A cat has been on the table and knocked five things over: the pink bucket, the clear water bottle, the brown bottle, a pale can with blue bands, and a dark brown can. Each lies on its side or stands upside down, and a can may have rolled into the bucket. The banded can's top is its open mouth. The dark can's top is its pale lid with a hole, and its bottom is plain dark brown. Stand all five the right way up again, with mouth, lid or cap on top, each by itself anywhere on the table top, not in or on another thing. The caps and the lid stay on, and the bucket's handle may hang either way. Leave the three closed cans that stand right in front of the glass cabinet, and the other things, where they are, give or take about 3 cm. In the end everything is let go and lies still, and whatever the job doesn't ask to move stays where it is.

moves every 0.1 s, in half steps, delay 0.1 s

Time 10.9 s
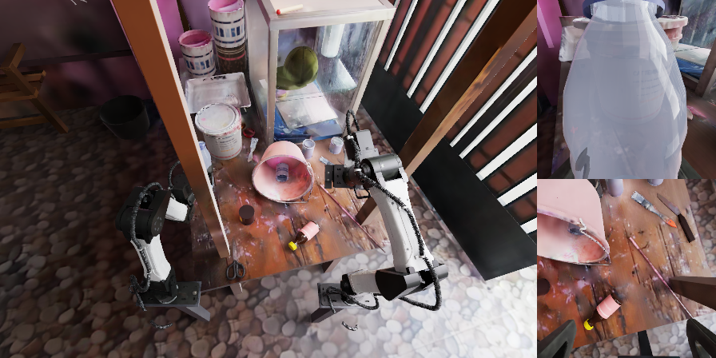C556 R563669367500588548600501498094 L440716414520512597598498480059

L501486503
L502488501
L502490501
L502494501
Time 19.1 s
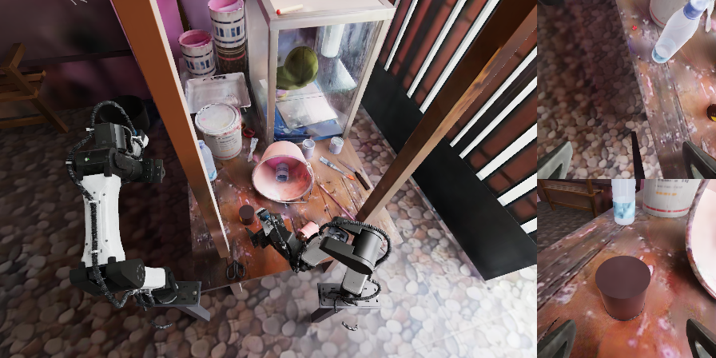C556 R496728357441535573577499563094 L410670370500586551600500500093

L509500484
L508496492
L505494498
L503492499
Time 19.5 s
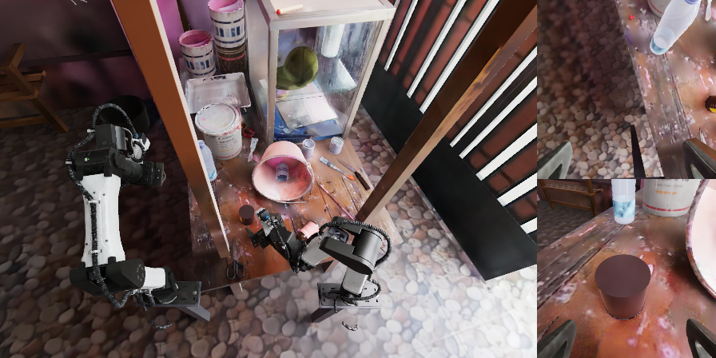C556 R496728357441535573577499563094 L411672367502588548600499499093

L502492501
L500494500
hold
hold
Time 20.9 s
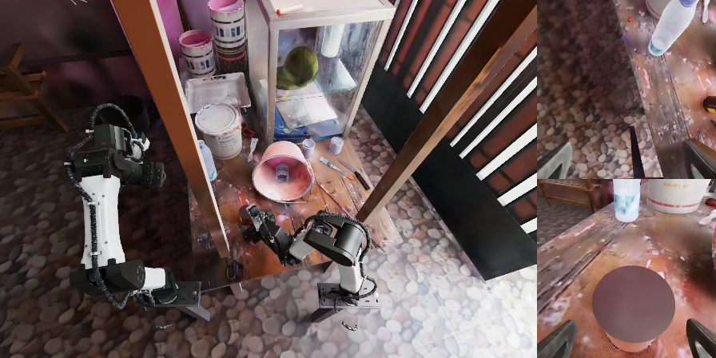C556 R488733363442537572578499563094 L411671367502587549600498498093

R470496531
R479492519504498502491
R486490514504498502491
R490488509504498502495
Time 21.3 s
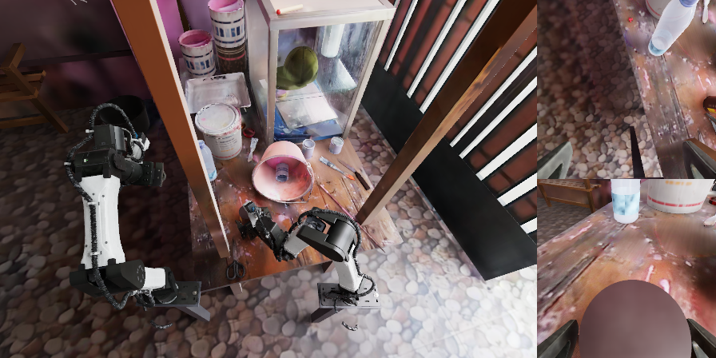C556 R485735367442537573578500563088 L411671367502587549600498498093

R490488509
R490488509
R490488509
R492490508504498502491
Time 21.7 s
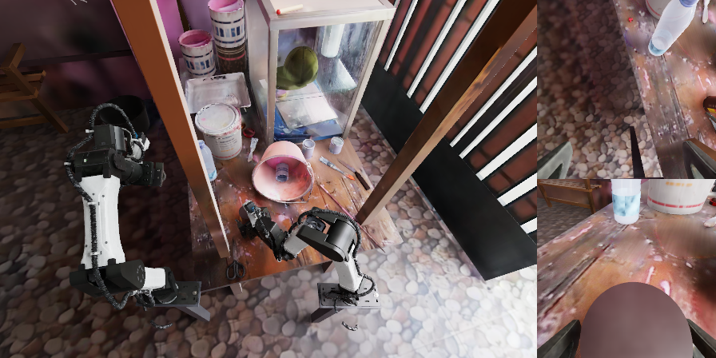C556 R484734367442537573578499563086 L411671367502587549600498498093

R496496505502498501491
R499498502502500501495
hold
R497496501
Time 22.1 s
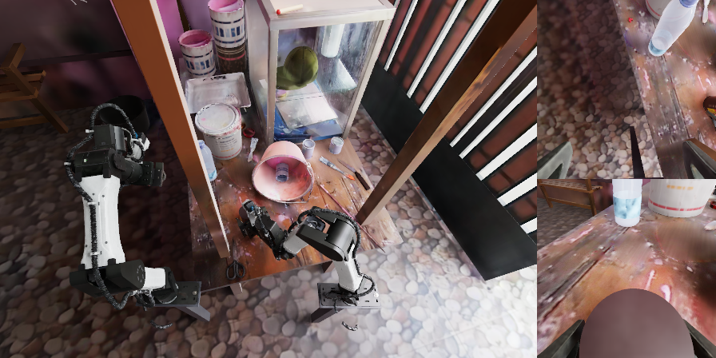C556 R484734368441536572577499563077 L411670367502587549600498498093

R497494501
R497494501501500503460
R497494501501500503460
R497494501501500503460
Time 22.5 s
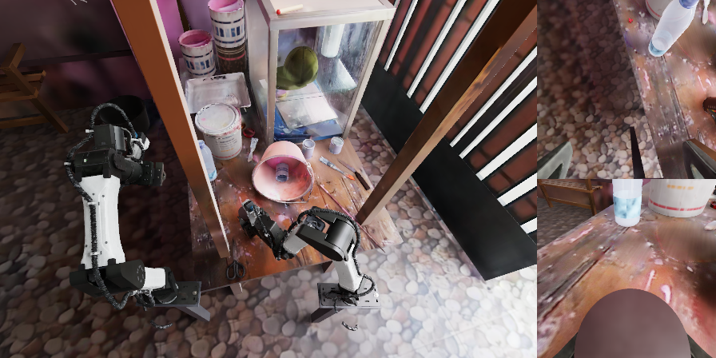C556 R484734368441536572577499563059 L411670367502587549600498498093

R497494501501500503460
R497494501501500503460
R500468500
R501442498
R503432497489504500490
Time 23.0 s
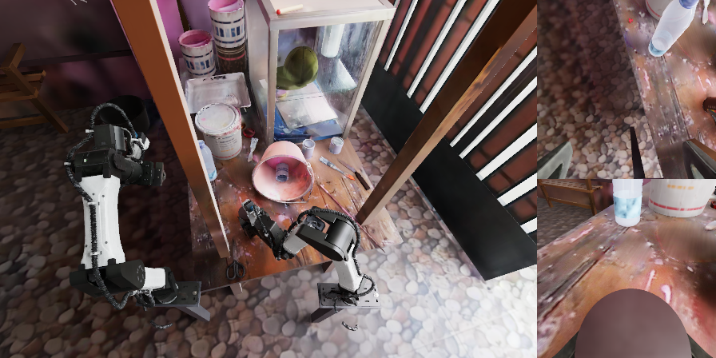C556 R484734368441537572577499563060 L411670367502587549600498498093

R503426499479508498490
R507448499465514496490
R518482492452518491490
R536516482442520484490
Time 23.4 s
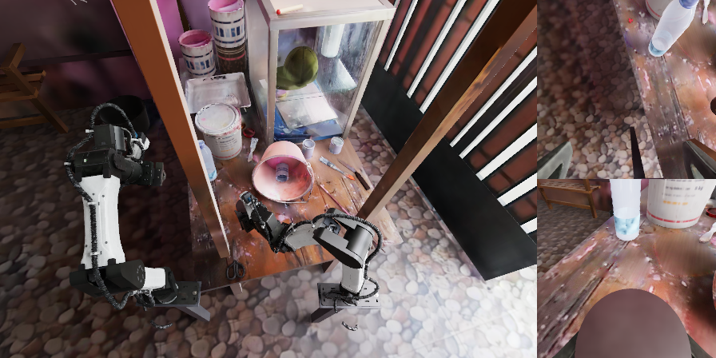C556 R482722369443541571579504561060 L411670367502587549600498498093

R547528476439522481490
R553520472440526484490
R553510470442528484490
R555500467442528484490
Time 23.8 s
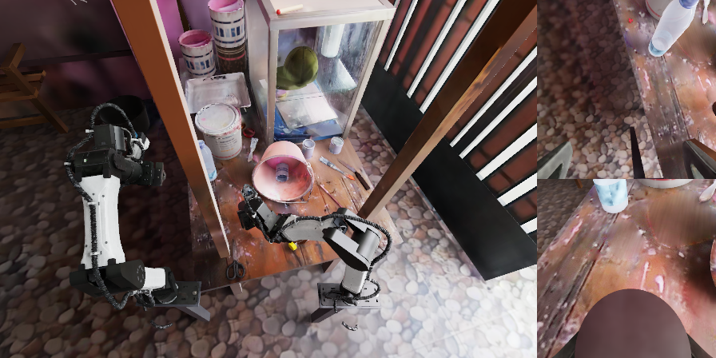C556 R485725368454563563585512551060 L411670367502587549600498498093

R558494464442530484490
R562492461442530484490
R563494457442528484490
R562498454440528484490
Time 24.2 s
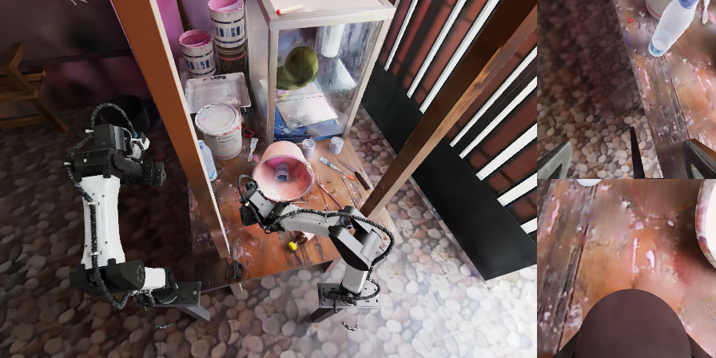C556 R489724367464579550591518536060 L411670367502587549600498498093

R561504452439526481490
R559512451437524480490
R559526447434524477490
R563534442431524474490
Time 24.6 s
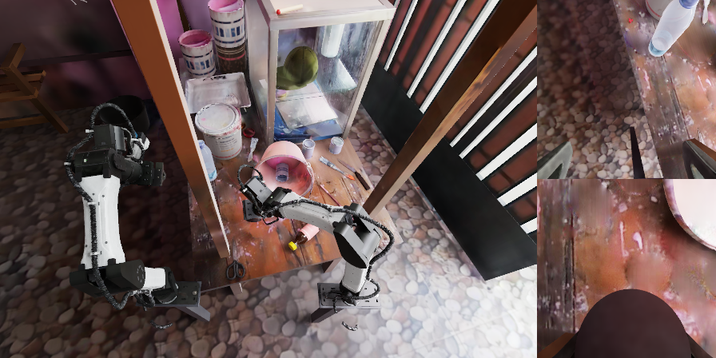C556 R493721366471590534595522521060 L411670367502587549600498498093

R564530440432524472490
R563522437433524472490
R564518435433524472490
R564516434433526472490
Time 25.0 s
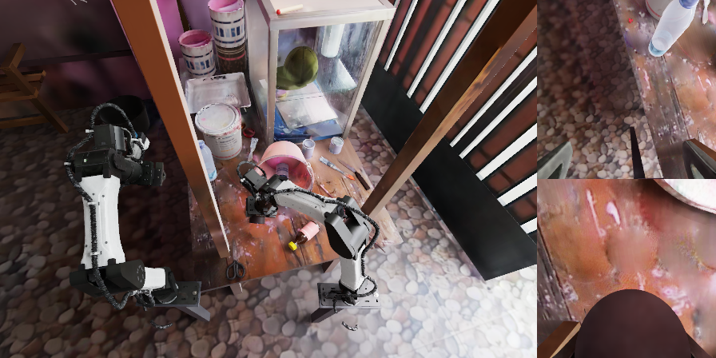C556 R496724364480597512598519506060 L411670367502587549600498498093

R563514431432526472490
R564514429430528471490
R562514428430528471490
R554518432443522474490
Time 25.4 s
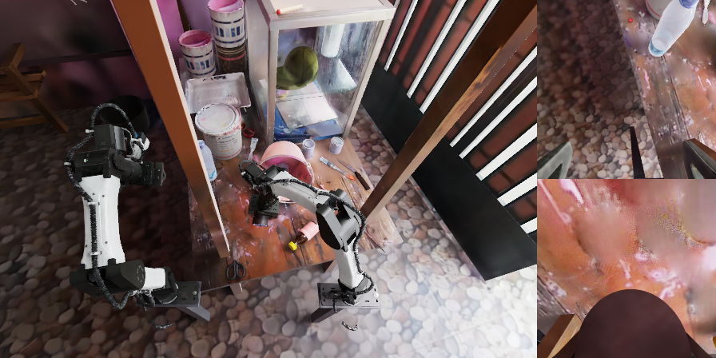C556 R500727362487599490599512491060 L411670367502587549600498498093

R548518436455516477490
R540512441465512481490
R537512448470510483490
R538518451471508481490
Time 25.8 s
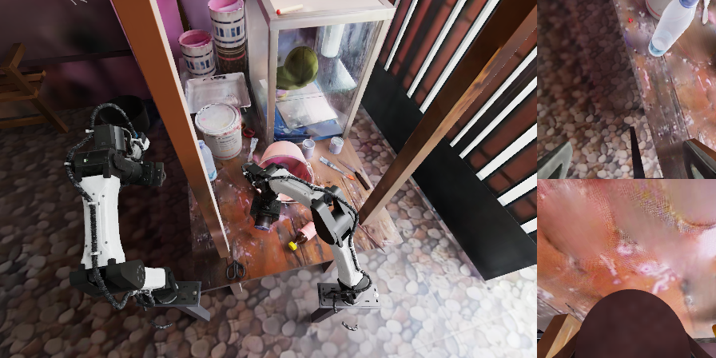C556 R502730360489597479598508484060 L411670367502587549600498498093

R540520451471508481490
R540524451473508482490
R539518453475508483490
R538514455476508484490
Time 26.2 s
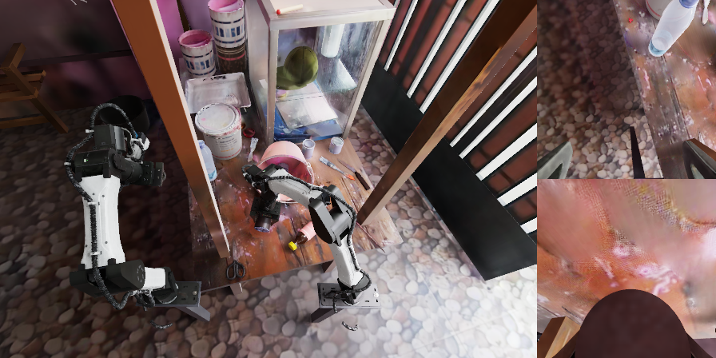C556 R503733359490596476598506483060 L411670367502587549600498498093

R535510458478508485490
R534508460478506485490
R534508460478506485490
R534508460478506485490
R534506460480506485490
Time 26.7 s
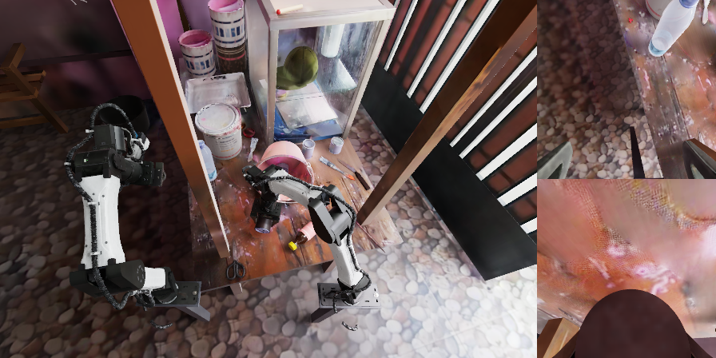C556 R503734358490596474598505482060 L411670367502587549600498498093

R530502465482504486490
R521496474487502490490
R516494483490500492490
R511496489495500496490
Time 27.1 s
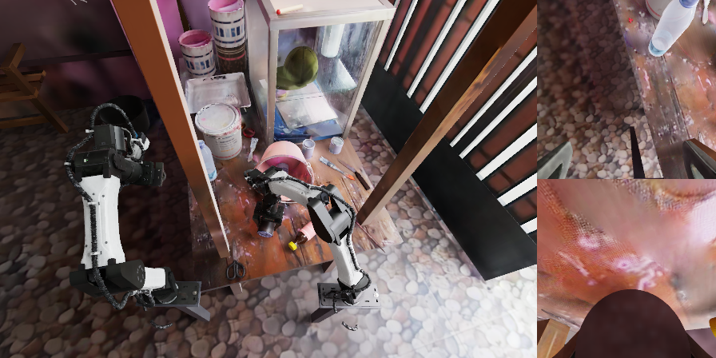C556 R506735354494595468598500480060 L411671367502587549600498498093

R506496496
hold
hold
hold
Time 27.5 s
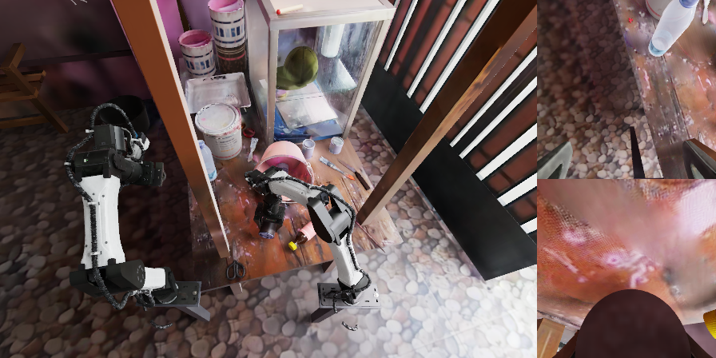C556 R507734353496594466598497480060 L411671367502587549600498498093

hold
R499508502
R499518502
R499526502
R496528505
R492526510
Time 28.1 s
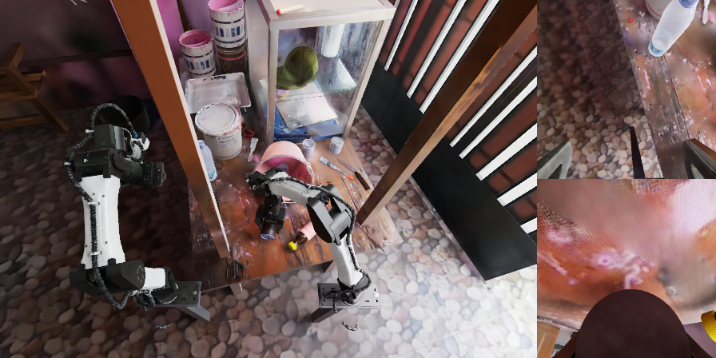C556 R508736352497593465598496480060 L411671367502587549600498498093

R489524511505500504490
R489520511505500504490
R489516511
R492514510505500504535
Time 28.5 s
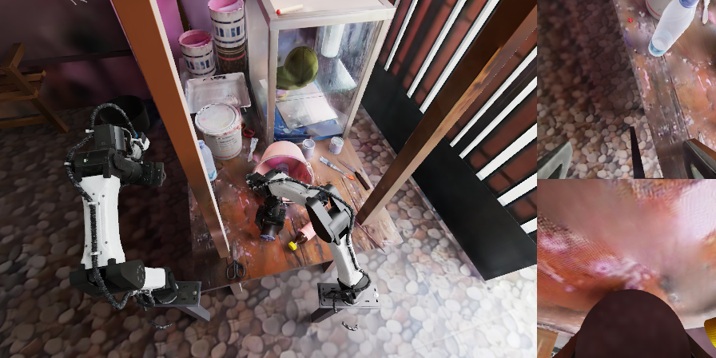C556 R508737352497594465598496480060 L411671367502587549600498498093

R492512510503500503535
R492512510503500503529
R492512510
R492508508
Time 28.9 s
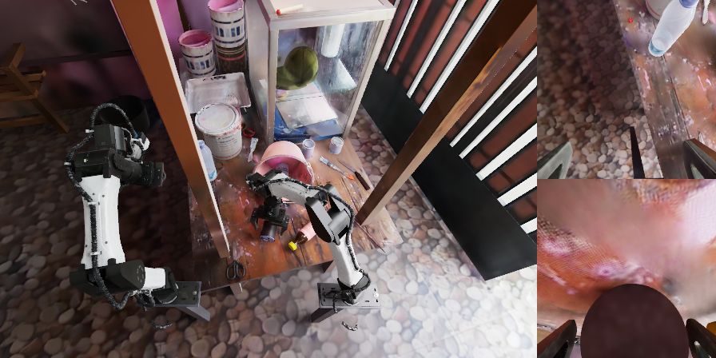C556 R508738353496594465598497480093 L411671367502587549600498498093

R496504505
hold
R502472510
R505444519
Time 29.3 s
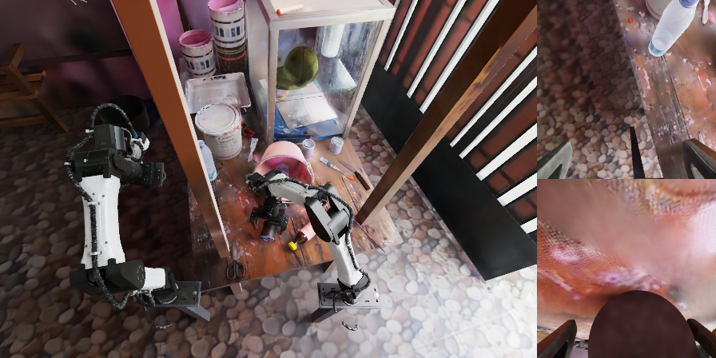C556 R507739353495594466598498480093 L411671367502587549600498498093

R506416522510500496500
R508400516520498493500
R512418492533498488500
R514428482547498485500
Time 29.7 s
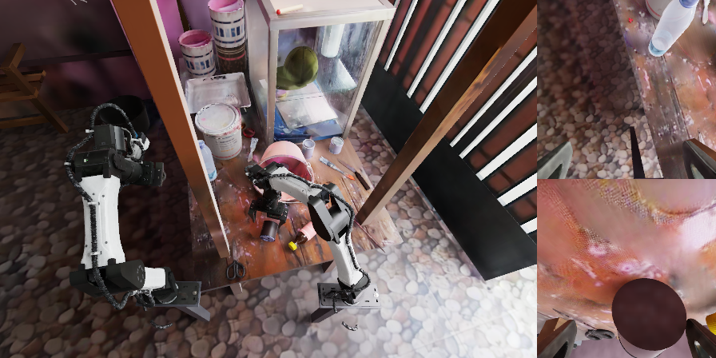C556 R506732358493595470597500477093 L411671367502587549600498498093

R505436472557498487500
R496452479565500490500
R492464492570502494500
R492468503572504498500
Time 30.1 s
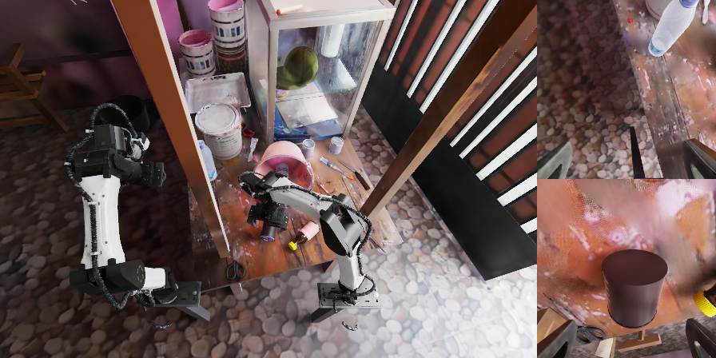C556 R507725350501599490598497480093 L411671367502587549600498498093

R489466506575504501500
R486460507576502504500
R486458507578502506500
R486456507578504506500
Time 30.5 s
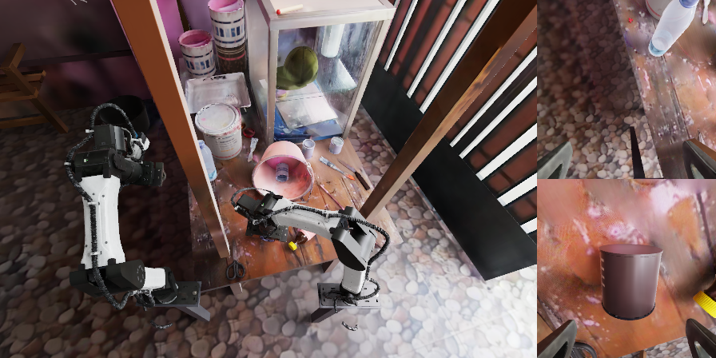C556 R507726344505598517598498483093 L411671367502587549600498498093

R489458506578506504500
R489458506579508502500
R492466508578510500500
R495470511577514497500
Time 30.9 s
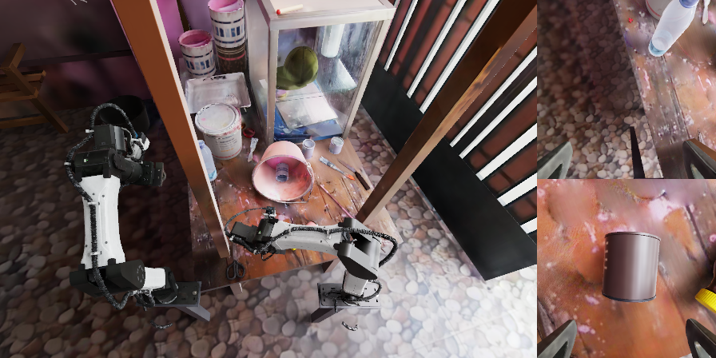C556 R506726338508589544599499485093 L411671367502587549600498498093

R496478514574514494500
R498490514567514491500
R501490513558512490500
R501480513551508493500
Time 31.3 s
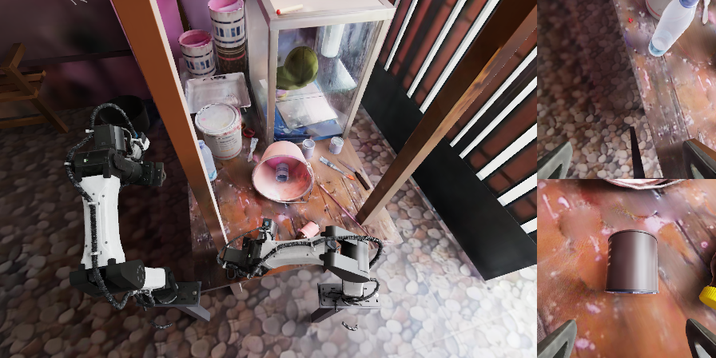C556 R505728336514574566598499480093 L411671367502587549600498498093

R500472511546504493500
R494468508544500494500
R491468507542498492500
R489468506540496493500
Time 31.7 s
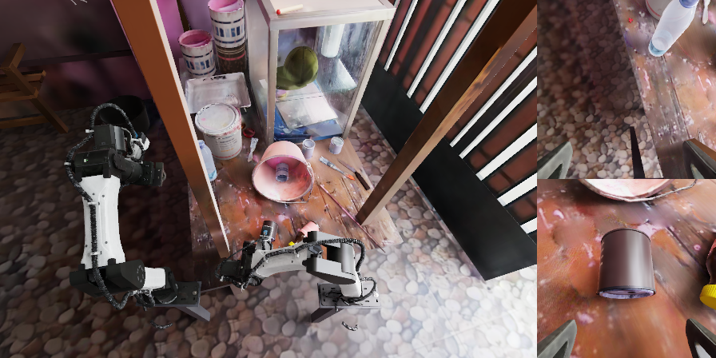C556 R505732336520563575597498476093 L411671367502587549600498498093

R491464507533494494500
R492460508528494496500
R492458508523494497500
R491460507519494495500
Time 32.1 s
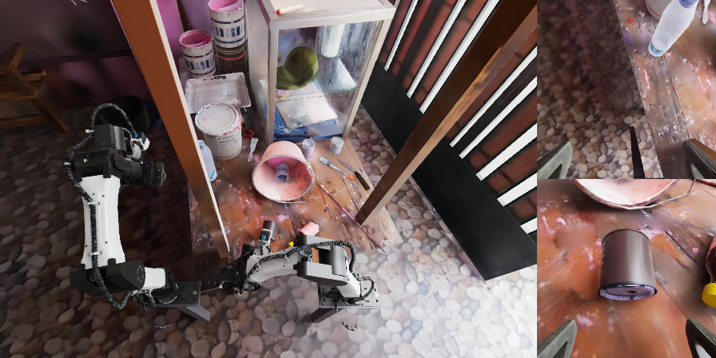C556 R505732335522557579597498474093 L411671367502587549600498498093

R491462507518492494500
R491462505518492494500
R493468506515492495500
R496476505512494496500
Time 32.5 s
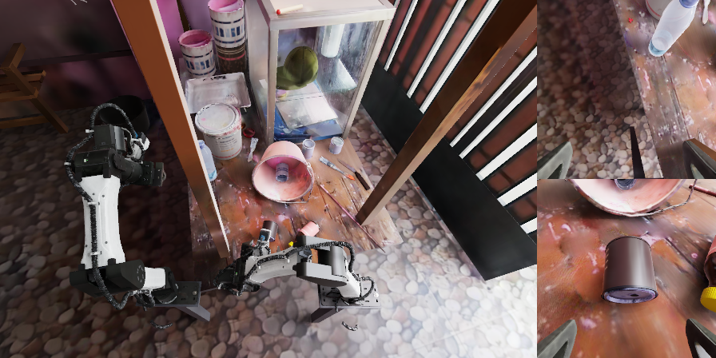C556 R504730335522553582597498476093 L411671367502587549600498498093

R498484506509496499500
R498490504
R497494501
hold
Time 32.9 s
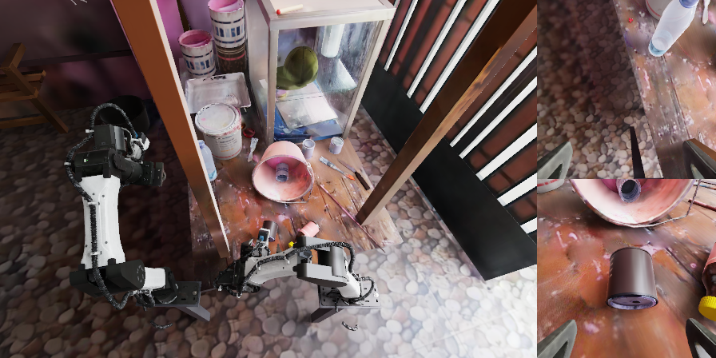C556 R504728336521549585597498478093 L411671367502587549600498498093

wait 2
R506510518497502501500
R511524535
R515534554
R518540566
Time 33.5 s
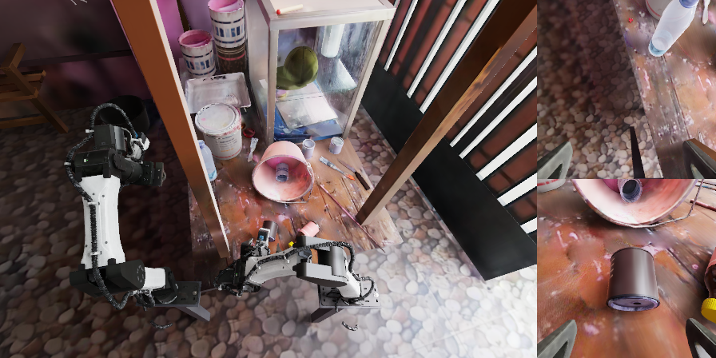C556 R505729338521549585597496478093 L411671367502587549600498498093

R510534565500502506500
R500528558501500509500
R492520546502498512500
R493516538502496510500
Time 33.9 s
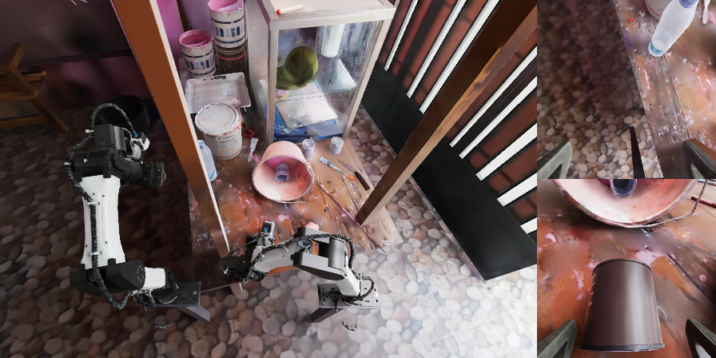C556 R508735346524550583597494476093 L411671367502587549600498498093

R493508527503498508492
R494502519503498508492
R494498515503500508495
R497500512501500507500
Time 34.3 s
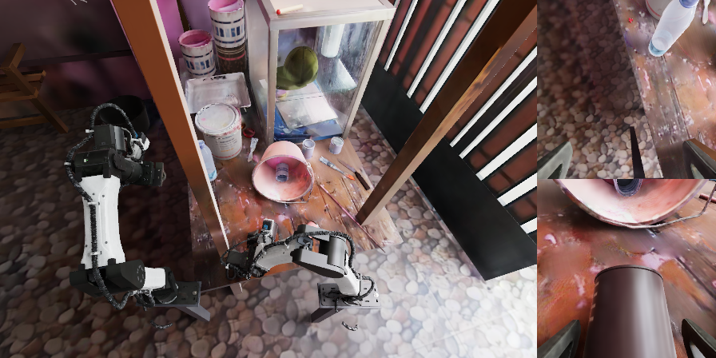C556 R508737349522550584597495477086 L411671367502587549600498498093

R499500513501500507500
R502500512501502507500
R501498509501502507491
R498496506500502504491
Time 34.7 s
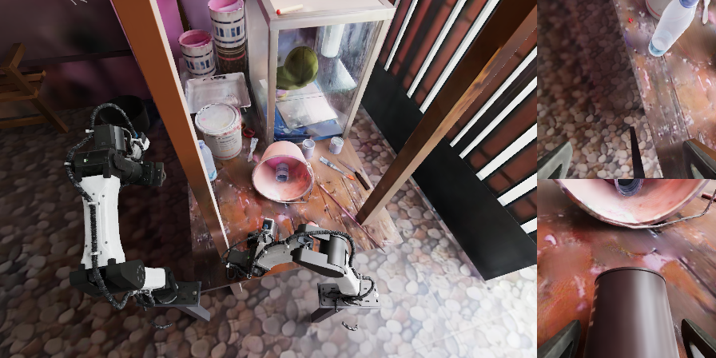C556 R508737350521550584597496477084 L411671367502587549600498498093

R498496504501500503495
hold
hold
hold
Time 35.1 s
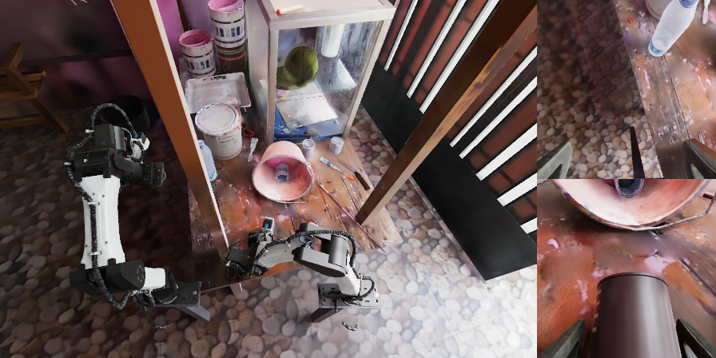C556 R507737350521550584597498477077 L411671367502587549600498498093

R501500498500500500460
R501500498500500500460
R501500498500500500460
R501500498500500500460
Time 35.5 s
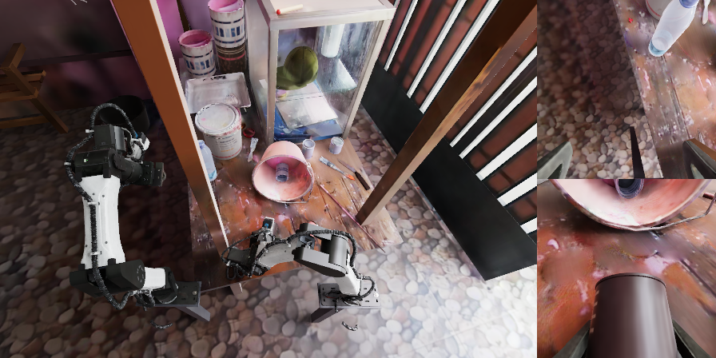C556 R507737350521550584597499477059 L411671367502587549600498498093

R501500498500500500460
R501474498
R500448496
R505436489486502503490
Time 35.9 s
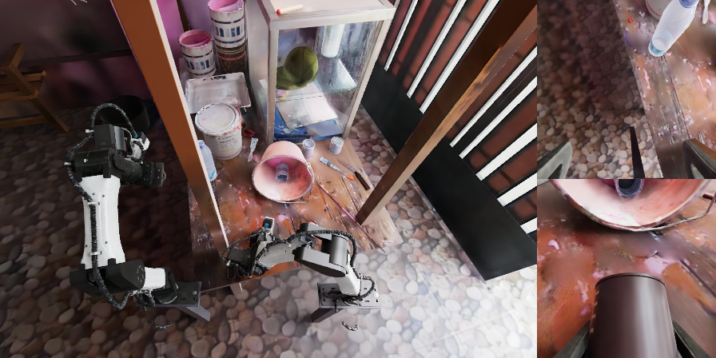C556 R508736350520550584597499477059 L411671367502587549600498498093

R504434484473502508490
R504456476459502511490
R508482471447504513490
R506504464442502510490
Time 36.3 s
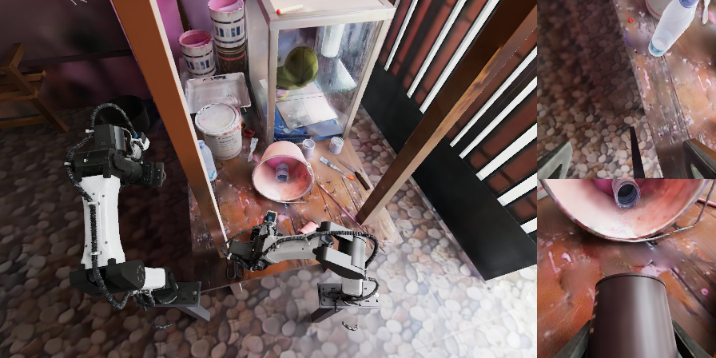C556 R508725349518558579597504476059 L411671367502587549600498498093

R502514458437500511490
R493512454438498513490
R487506453437498517490
R481500457436498519490
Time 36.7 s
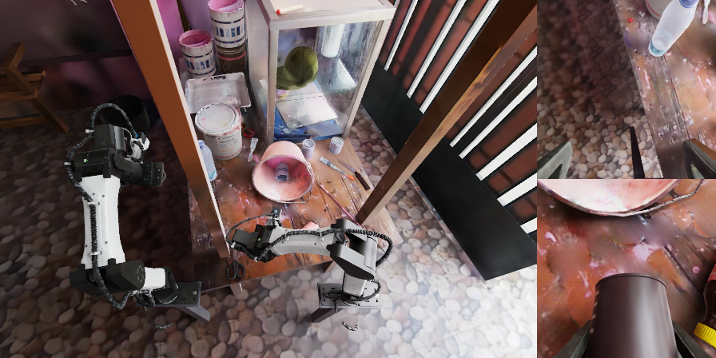C556 R510726346515577562596503472059 L411671367502587549600498498093

R478496459436500519490
R475494461436500519490
R473494461436498519490
R473494461434498518490
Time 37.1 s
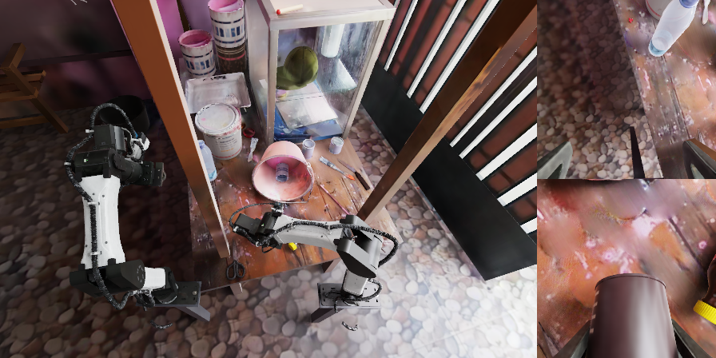C556 R509726345509591540595505468059 L411671367502587549600498498093

R473498461432498517490
R475504457431498515490
R474512453429496514490
R477514447427496513490
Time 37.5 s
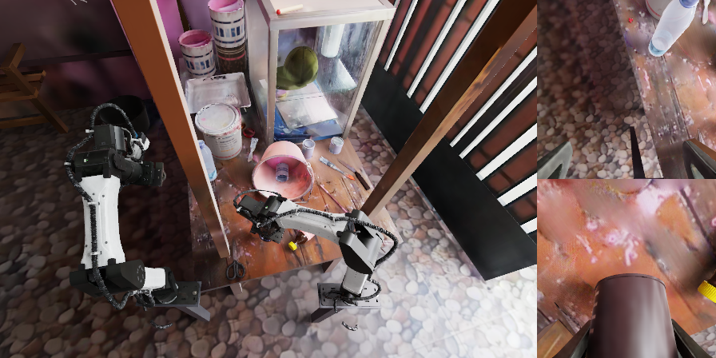C556 R507723344501599516593505464059 L411671367502587549600498498093

R475508446428498516490
R472502447430500518490
R470498447429500520490
R470502447428502522490
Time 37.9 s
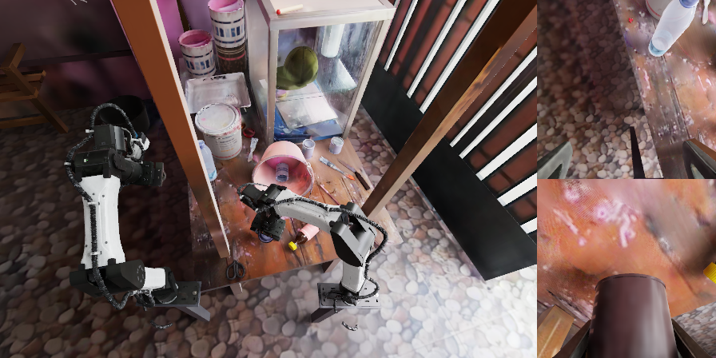C556 R506725342495599490593501462059 L411671367502587549600498498093

R468504448427502524490
R472510454442502519490
R471512460454502516490
R474510463466500514490
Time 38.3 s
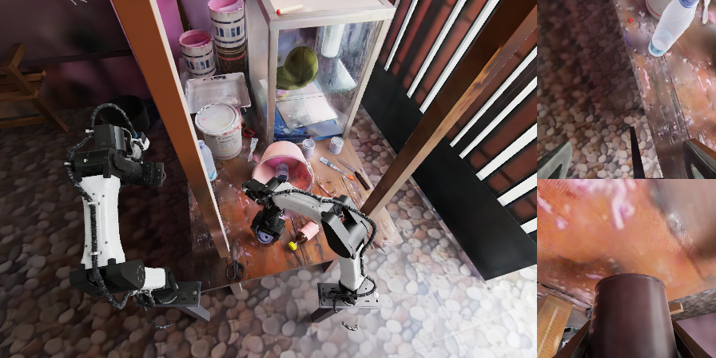C556 R505728340488594468592498460059 L411671367502587549600498498093

R478512469471500512490
R481518473473502508490
R482524475475502507490
R484530476475502507490
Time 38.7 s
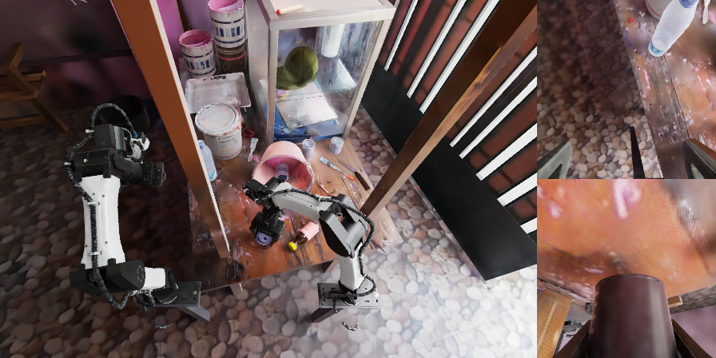C556 R504729338486592463592498461059 L411671367502587549600498498093

R483524478477502508490
R482516480479502509490
R482512482479504509490
R482510482479504509490
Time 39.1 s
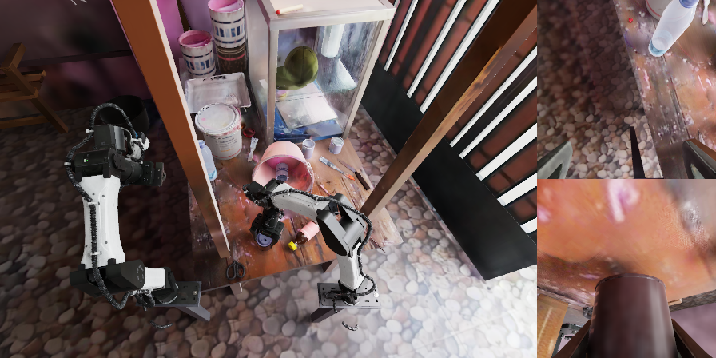C556 R504731338486591462592498461059 L411671367502587549600498498093

R482510480480502507490
R482510480480502507490
R484506480482502508490
R486498486486502507490
